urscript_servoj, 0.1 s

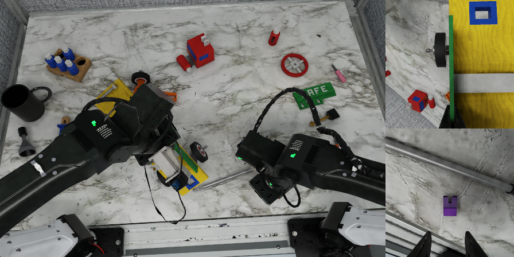R joints 54 72 42 -59 0 18, 110 -156 60, 0 0 -100, 59 -81 0, 38. L joints -47 74 60 -49 2 104, 206 73 163, 27 -37 -89, -41 79 -46, 4. Camera -24 27 790, 38 -1 -93, -5 -100 -1
servoj([0.9379, 1.2631, 0.7379, -1.0343, 0.0085, 0.3147]) # right
rq_move(148) # right
servoj([-0.8182, 1.2857, 1.0501, -0.8572, 0.0414, 1.8168]) # left
rq_move(245) # left

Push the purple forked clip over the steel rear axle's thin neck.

servoj([-0.8176, 1.2859, 1.0504, -0.8571, 0.0426, 1.8173]) # left
rq_move(255) # left
